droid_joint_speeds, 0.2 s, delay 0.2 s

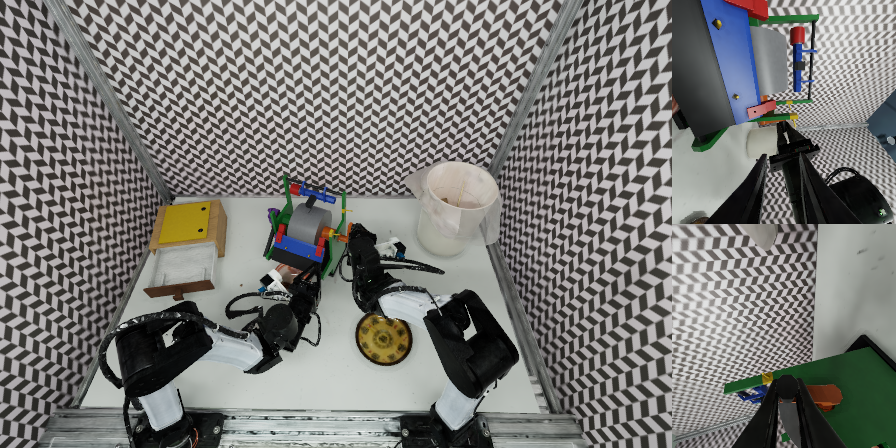R joints 33 98 50 34 28 103, 448 -114 185, 97 5 -22, -23 9 -97, 17. L joints -58 104 36 73 -39 -84, 323 -5 181, 95 -32 5, -6 -3 100, 34. Camera -103 -68 887, 63 2 -78, 1 -100 -1

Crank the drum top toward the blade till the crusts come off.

[0.01, -0.03, -0.02, 0.03, 0.06, 0.02, 0.99, 0.00, 0.00, 0.00, 0.00, 0.00, 0.00, 0.65]
